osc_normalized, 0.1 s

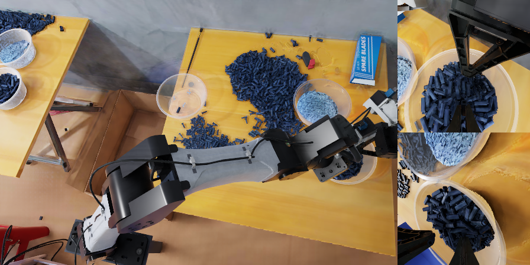R 324 -259 63, -5 53 -84, 25 -81 -53, 2. L 300 -207 74, 35 -62 -70, -83 -55 6, 6. Camera 49 -3 720, 36 18 -92, 20 -97 -11

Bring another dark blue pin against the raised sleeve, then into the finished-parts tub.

[0.003, -0.001, 0.001, 0.000, 0.000, 0.000, 1.00, 0.000, 0.000, 0.000, 0.000, 0.000, 0.000, 0.94]
